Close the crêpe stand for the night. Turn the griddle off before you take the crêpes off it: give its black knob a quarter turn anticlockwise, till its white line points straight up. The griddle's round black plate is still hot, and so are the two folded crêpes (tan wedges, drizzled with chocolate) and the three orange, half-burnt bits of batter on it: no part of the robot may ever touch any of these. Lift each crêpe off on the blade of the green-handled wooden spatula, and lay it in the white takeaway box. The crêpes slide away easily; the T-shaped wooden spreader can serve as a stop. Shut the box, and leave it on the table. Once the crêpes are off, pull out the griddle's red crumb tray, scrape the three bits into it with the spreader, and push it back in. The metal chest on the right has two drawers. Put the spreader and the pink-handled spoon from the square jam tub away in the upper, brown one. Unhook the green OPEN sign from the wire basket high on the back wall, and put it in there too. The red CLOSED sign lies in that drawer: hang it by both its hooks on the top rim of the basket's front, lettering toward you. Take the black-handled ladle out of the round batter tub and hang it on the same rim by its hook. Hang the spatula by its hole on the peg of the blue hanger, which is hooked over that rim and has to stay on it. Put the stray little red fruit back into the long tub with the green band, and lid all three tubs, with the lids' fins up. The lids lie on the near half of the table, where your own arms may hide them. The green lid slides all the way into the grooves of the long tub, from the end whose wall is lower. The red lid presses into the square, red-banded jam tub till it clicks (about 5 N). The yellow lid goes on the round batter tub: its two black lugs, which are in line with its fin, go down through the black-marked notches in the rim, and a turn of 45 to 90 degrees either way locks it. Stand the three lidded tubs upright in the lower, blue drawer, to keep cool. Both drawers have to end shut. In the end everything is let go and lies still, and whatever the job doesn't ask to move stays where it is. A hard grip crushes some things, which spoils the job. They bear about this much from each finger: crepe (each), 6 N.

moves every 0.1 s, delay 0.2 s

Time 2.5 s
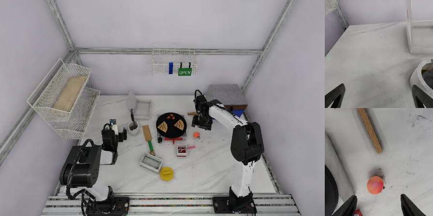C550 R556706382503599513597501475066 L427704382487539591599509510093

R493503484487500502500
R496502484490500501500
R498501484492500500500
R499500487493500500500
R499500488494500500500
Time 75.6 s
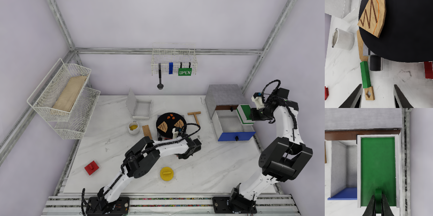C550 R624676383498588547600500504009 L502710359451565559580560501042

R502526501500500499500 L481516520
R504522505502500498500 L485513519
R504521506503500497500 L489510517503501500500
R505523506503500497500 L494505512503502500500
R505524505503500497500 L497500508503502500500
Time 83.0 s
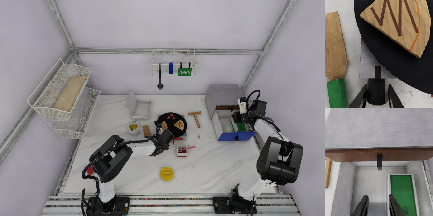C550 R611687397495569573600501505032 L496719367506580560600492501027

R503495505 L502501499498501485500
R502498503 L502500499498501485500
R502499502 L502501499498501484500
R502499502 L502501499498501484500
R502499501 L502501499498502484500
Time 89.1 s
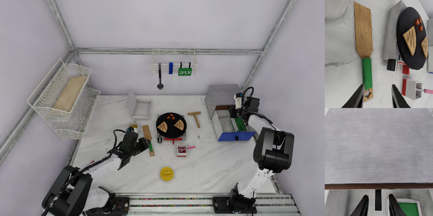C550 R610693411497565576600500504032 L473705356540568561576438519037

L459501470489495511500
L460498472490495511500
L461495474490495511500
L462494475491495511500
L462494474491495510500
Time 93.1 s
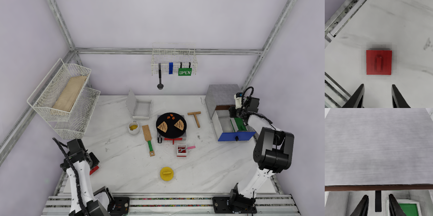C550 R611693411497565576600500504032 L404705322477594524569498573037

R500501499500499500474 L495516506
R500501499500500501488 L492527509
L491536509500500501500
L491538509
L489532511
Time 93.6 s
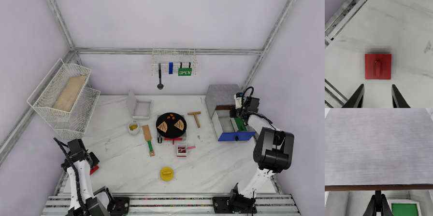C550 R611693411497565576600500504008 L403710324477594524569499572037

R500501490 L489519510504500503500
R500501480 L492511507503500502500
R500502467 L495506503
R499502458 L498506501
R499502456 L500507499
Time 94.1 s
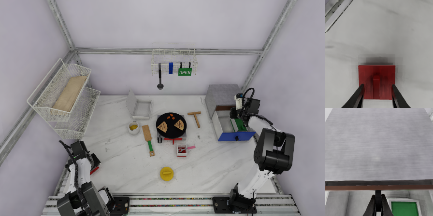C550 R611693407497563577600500505008 L401716327476594525570499571037

R499502456 L501507498
R500502457 L501507498
R500502456 L501505498
R500503457 L501503499
R499502458
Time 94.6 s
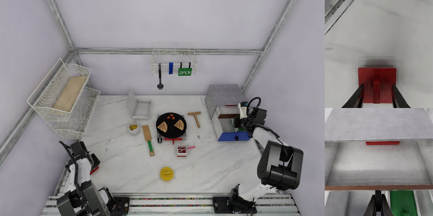C550 R611693391497563577600500504008 L401718327476594525570499572037

R498502469497499500500
R498502472497499500500
R499503474497500500500
R498503472497500500500
R498503475497500500500
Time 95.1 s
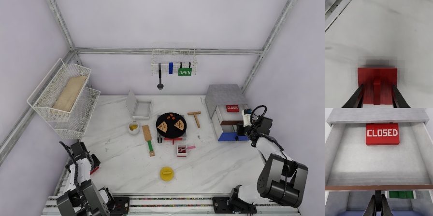C550 R612693379497563578600500504008 L401718327476594525570499572037

R498503479497499500500
R498502482497499500500
R498502483497499500500
R498502483497499500500
R498503483497499500500
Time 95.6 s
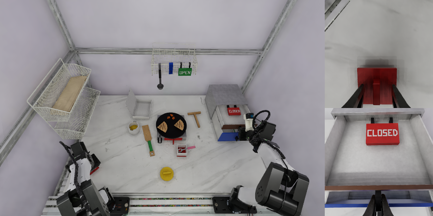C550 R612693373497563578600500504008 L401718327476594525570498572037

R498503483497499500500
R498503485497499500500
R498502488497499500500
R498502491497499500500
R498502492497499500500
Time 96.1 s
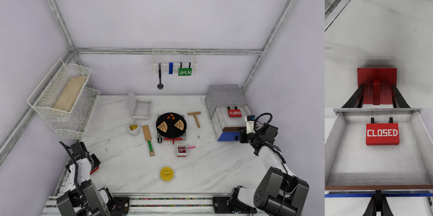C550 R612693370497563578600500504008 L401718327476594525570498572037

R498502493497500500500
R498502493497500500500
R498502493
R498502495
R499502496
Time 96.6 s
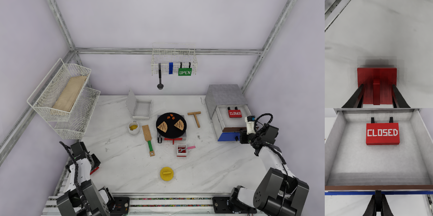C550 R612693369497564577600500504008 L401718327476594525570498572037

R500502498
R500502499
R500502499
R500502500
R500502500
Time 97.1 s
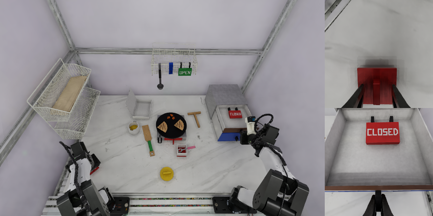C550 R612693368497564577600500504008 L401718327476594525570498572037

R500502500
R500502500
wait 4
R500502500499500500520
R500502500499500500520
R501499501501500500514
R504494506504500499500
R504492507505500499500
R504492507505500499500
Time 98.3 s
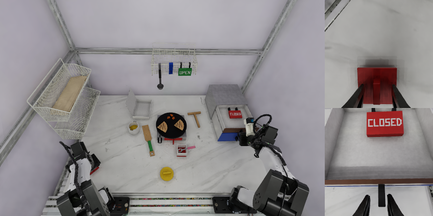C550 R611695366496568573600501504027 L401718327476594525570498572037

R504483501503500499500
R503475494500499499500
R492465488496494497500
R483455486494489495500
R470460486491484492500
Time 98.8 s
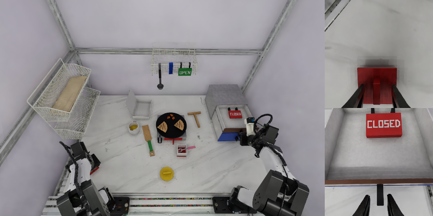C550 R611690365497569573600499506027 L401718327476594525570498572037

R460473484488480491500
R456486482485479491500
R459489481484479490500
R462488482485480488511
R464489483485480488511
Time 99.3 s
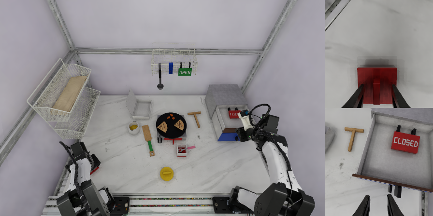C550 R596678363487576563594489533030 L401718327476594525570498572037

R465495483484480488506
R467497483484480488500
R467500483484480487500
R467500483485480487500
R468504483485481487500
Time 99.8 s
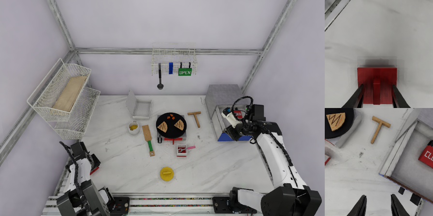C550 R582675360482586548580484558038 L401718327476594525570498572037

R469507483486481486500
R470512483486481486500
R470514484486480486500
R471516486487481486500
R471517487487480486500
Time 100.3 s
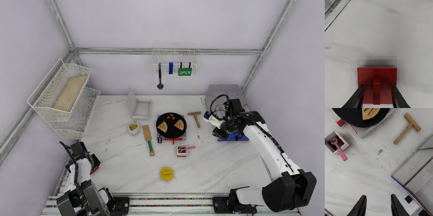C550 R566678357484594529557484581038 L401718327476594525570498572037

R471518487487480486500
R472518487488480486500
R475518487489482487500
R480516487490484488500
R486513489491487490500
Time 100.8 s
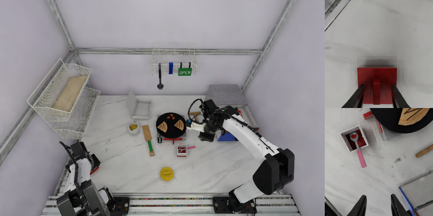C550 R551687354492599513530490595038 L401718327476594525570498572037

R494506492493491492500
R497504492494493493500
R497504492494493493500
R496505491493493493500
R496505491493494493500
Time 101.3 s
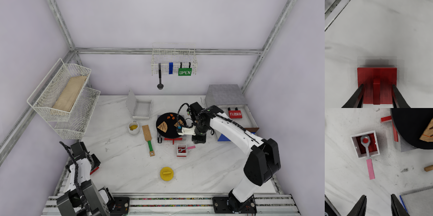C550 R544691353498600507516494598038 L401718327476594525570498572037

R498505491494495494500
R499503491494495494500
R499503491494495494500
R499503492494495494500
R502502491495496494500
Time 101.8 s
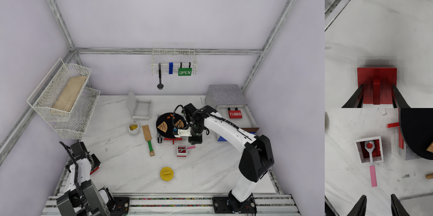C550 R541693353500600504511496599038 L401718327476594525570498572037

R505500491495497495500
R506499492496498495500
R507498492496499495500
R507498492496499495500
R506498492496499496500
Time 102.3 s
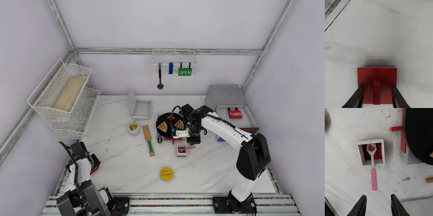C550 R540694353501600503508497600038 L401718327476594525570498572037

R505499493496499496500
R504500494497499497500
R503501496498499498500
R502500497
hold
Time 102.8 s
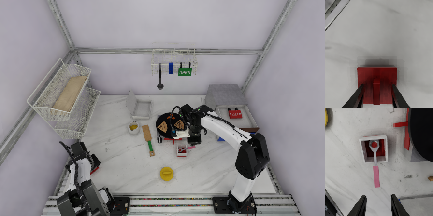C550 R541694351505600500507500600038 L401718327476594525570498572037

hold
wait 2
R500509500499499500500
R500517499498498500500
R501526499498497499500
R501529499498497499500
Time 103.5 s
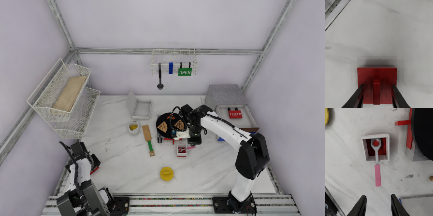C550 R541694351505600500506500600038 L401718327476594525570498572037

R500527501
R499522502
R499518502
R499516502
R500515502
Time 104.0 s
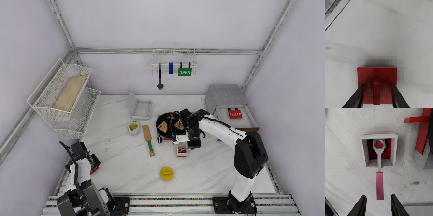C550 R542703350507600498503502600038 L401718327476594525570498572037

R500516501
R501516500
R501515500
R501512501
R501509501
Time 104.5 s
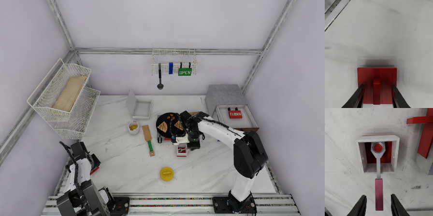C550 R542706350506600498503502600038 L401718327476594525570498572037

R501507500
R502507499
R502507499
R502505499
R501503500
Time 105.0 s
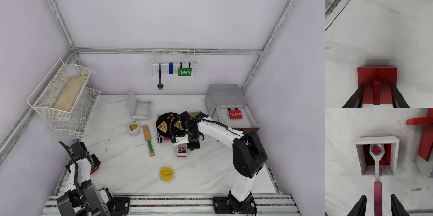C550 R541708350506600498503501600038 L401718327476594525570498572037

hold
hold
hold
R500500499499500500469
R500500499499500500469
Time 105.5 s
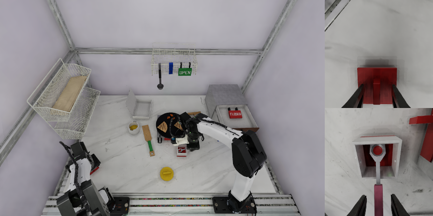C550 R541708350506600498503502600038 L401718327476594525570498572037

R500500499499500500485
hold
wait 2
R500489499
R500478499
R501462501500501500490
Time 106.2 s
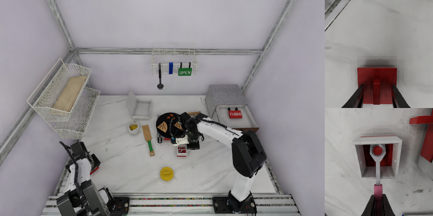C550 R542708350506600498503502600011 L401718327476594525570498572037

R502451503501502502490
R510449509503510503490
R519450513504518504490
R526453517505523505490
R526454519507526506490
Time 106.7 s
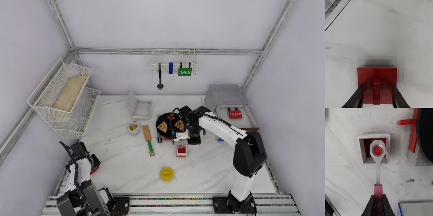C550 R543696354506600498509502600011 L401718327476594525570498572037

R524460522508527507490
R522464524509527507490
R522471527509527508490
R522477530509527508490
R523480529509527508490
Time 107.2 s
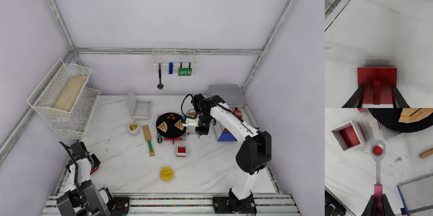C550 R555685364501600503543497590011 L401718327476594525570498572037

R524481528510527507490
R525478524510528507490
R527474522511528508490
R529471522512528508490
R531468522513528508490
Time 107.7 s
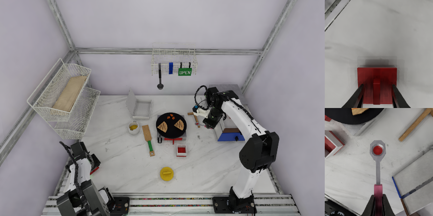C550 R566682370498600507568496573011 L401718327476594525570498572037

R530468525514527508490
R530469527515527508490
R529477526515527508490
R530486525515527507490
R528493522515526507490
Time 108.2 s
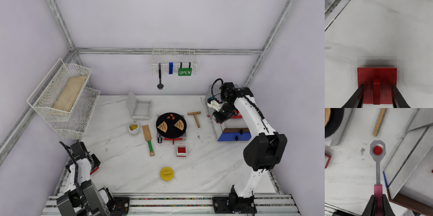C550 R579678377496599515589497546011 L401718327476594525570498572037

R524496518514523506490
R519492517515520505490
R512484517516514504490
R510482516515512503490
R514482515515512501490
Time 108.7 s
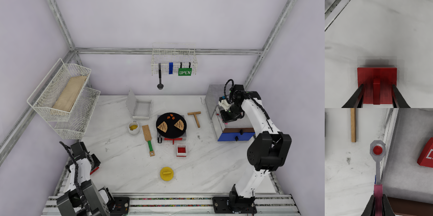C550 R588684380495598520597501523011 L401718327476594525570498572037

R517484515514512500490
R519484514514512499490
R521484514513513498490
R524485514513513497490
R527485514512514496490
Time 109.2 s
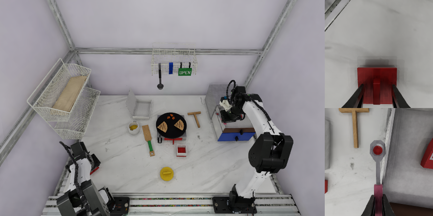C550 R587686381489597524598507517011 L401718327476594525570498572037

R528484514512514495490
R528483513511513494490
R528483513511513493490
R528483513511512493490
R528483513511512492490
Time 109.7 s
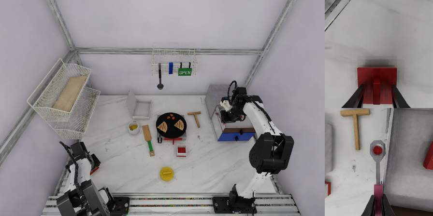C550 R587686381487596525598509516011 L401718327476594525570498572037

R528483513511512492490
R528483513510512492490
R528483513509510491490
R525484513509508491490
R521486513509506491490
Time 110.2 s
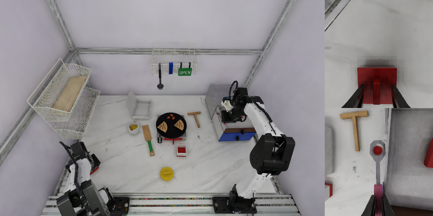C550 R588685381487595527599510510011 L401718327476594525570498572037

R518487513508504491490
R515490511506503492490
R507496506502500495490
R480504498497492503490
R468508494495489507490
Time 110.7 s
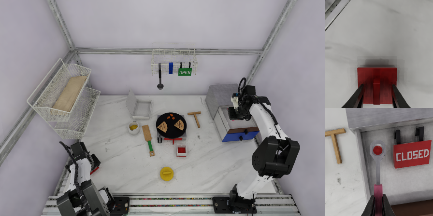C550 R603680386507592538600494495012 L401718327476594525570498572037

R470509493495490508490
R478509492495492508490
R485508493495494508490
R489507495496496506490
R492506497497498505490
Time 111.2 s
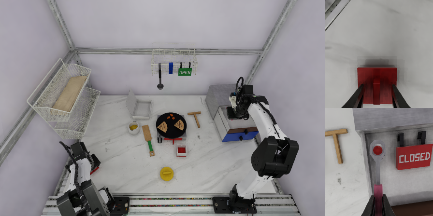C550 R597681385503593537600496502012 L401718327476594525570498572037

R496504500499499503490
R498504501
R500504501
R501504501
R502504501
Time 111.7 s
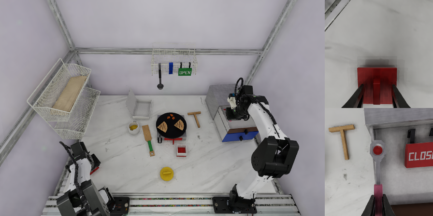C550 R594681384497594535600501505012 L401718327476594525570498572037

R502503501
R501502501
hold
hold
hold
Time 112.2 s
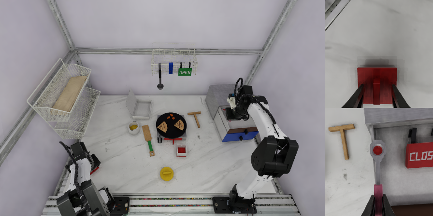C550 R594682384497594535600501505012 L401718327476594525570498572037

hold
hold
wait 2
R504507498500498499490
R507513497500496499490
R507517496500495499490
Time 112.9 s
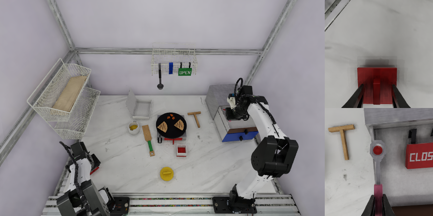C550 R595683384497594535600501505012 L401718327476594525570498572037

R507514498501495500490
R504516493499496500490
R501511493499496500490
R499504499501497501490
R497502500502497501490
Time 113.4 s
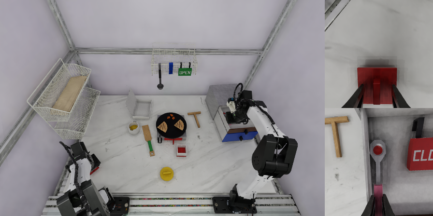C550 R598690383498594533600499508012 L401718327476594525570498572037

R496504499501498502490
R495506498501498502490
R495505498500498502490
R495502498500498503490
R494501496500498503490
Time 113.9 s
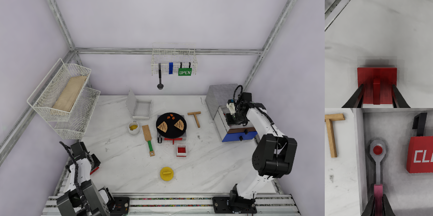C550 R599693384499594535600498509012 L401718327476594525570498572037

R494501496499498503490
R494501495499498503490
R494500494498499503490
R494500494498499503490
R494500494498499502490
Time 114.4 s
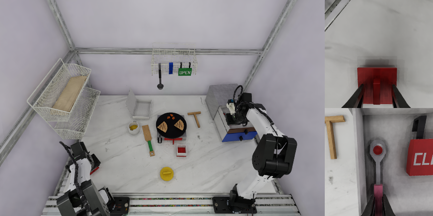C550 R599693385498593536600498509012 L401718327476594525570498572037

R495500494499499502490
R495500494499499502490
R495500495498499502490
R495500495498499502490
R495500495
R495500496
R495500497
R495499497
R495500497
R496499497
R496500497
R496500498
R497500499
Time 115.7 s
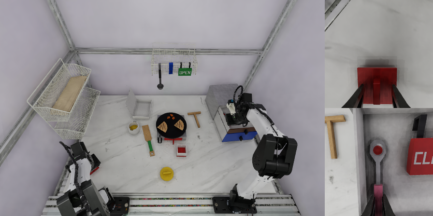C550 R598693384498593536600499509012 L401718327476594525570498572037

R498500499
hold
hold
hold
hold
hold
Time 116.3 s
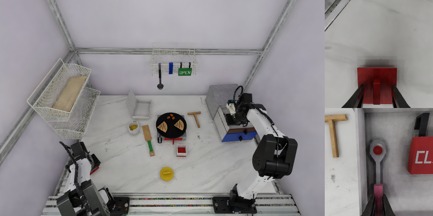C550 R598693384497593535600500510012 L401718327476594525570498572037

R499500500500500500514
R499500500500500500513
R499500500500499500511
R500500502
R502499504
R501499504
R502488502
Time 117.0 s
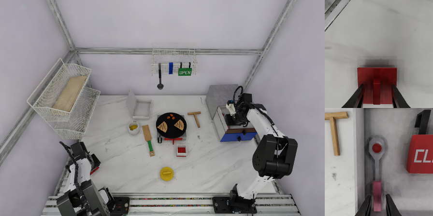C550 R597693383496594534599501510023 L401718327476594525570498572037

R502477500
R498464501504501499500
R495455504508501499500
R486454514516502498500
R478456522522503499500
R473459529527503499500
